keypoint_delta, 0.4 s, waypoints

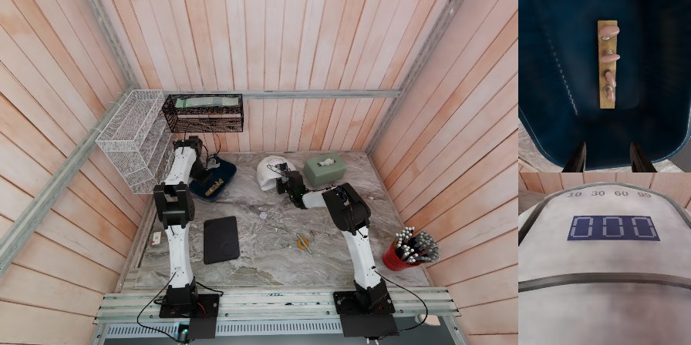R 103 845 663, -35 45 82, 92 0 39, 22. L -258 773 584, 5 100 7, 78 0 -62, 38. Camera 871, 0 77 64, 100 0 0

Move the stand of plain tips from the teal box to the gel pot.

R502498497487501494511501505 L501551499504500499497500505
